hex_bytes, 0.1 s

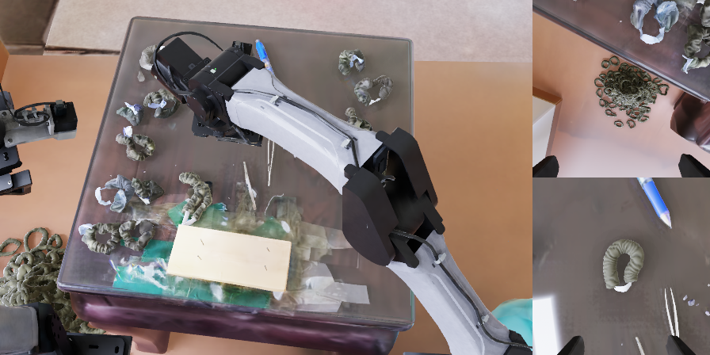R -50 762 470, 9 90 42, 98 -1 -20, 62. L -360 684 361, 0 99 13, 34 12 -93, 92. Camera 843, 0 90 44, 100 0 0

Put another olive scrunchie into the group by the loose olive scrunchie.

8717DA86C811809805514800800800800800800000
